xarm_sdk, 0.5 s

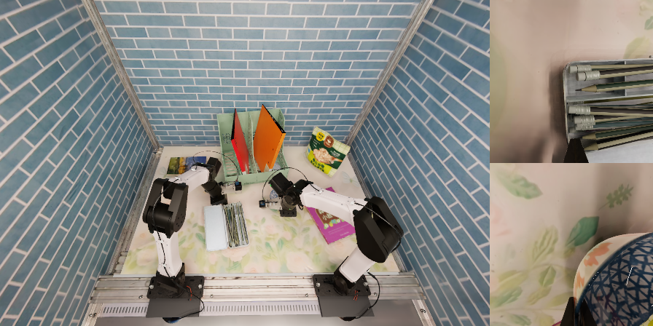R 288 -125 75, 28 -4 -96, 96 -1 28, 5. L 330 139 48, -8 -39 -92, -98 -15 15, 0. Camera -123 64 885, 64 -2 -77, -1 -100 1
right.set_servo_cartesian([288.4, -124.8, 74.8, 163.6, 2.2, 88.6])
right.set_gripper_position(47)
left.set_servo_cartesian([329.9, 138.6, 47.5, 171.0, -21.7, -78.1])
left.set_gripper_position(0)

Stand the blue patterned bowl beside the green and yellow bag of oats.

right.set_servo_cartesian([332.7, -183.6, 94.8, 161.3, 0.6, 90.2])
right.set_gripper_position(0)
left.set_servo_cartesian([338.0, 137.9, 49.0, 172.1, -21.9, -77.6])
